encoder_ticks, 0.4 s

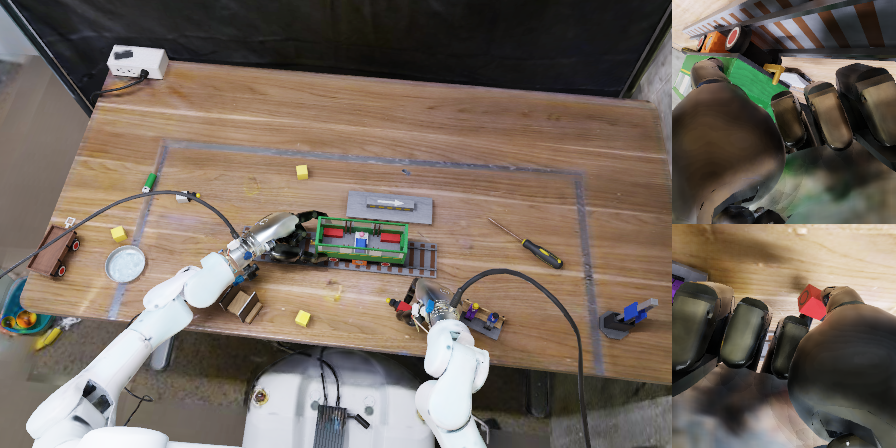R joints -78 -19 -23 -139 -83 -48 54, 374 -109 54, 13 54 -83, -86 48 19, 17, tips 37 -144 241, 38 -171 241, 32 -137 144, 51 -142 133, 63 -144 118. L joints 51 45 35 -84 9 -26 -2, 504 73 60, -1 -83 -56, 100 -1 0, 63, tips -48 130 237, -50 207 237, -17 148 143, 1 156 132, 19 161 122. Camera 32 1 1135, 43 4 -90, 9 -100 0
1157,1837,1784,469,1102,1498,2663,17,37,-144,241,38,-171,241,32,-137,144,51,-142,133,63,-144,118,2623,2555,2443,1093,2149,1750,2027,63,-48,130,237,-50,207,237,-17,148,143,1,156,132,19,161,122

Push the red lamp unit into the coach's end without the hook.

1260,1675,2032,581,1492,1808,2635,0,37,-143,241,38,-171,241,32,-137,144,51,-142,133,63,-144,118,2623,2555,2443,1093,2149,1750,2027,55,-48,130,237,-50,207,237,-17,148,143,1,156,132,19,161,122
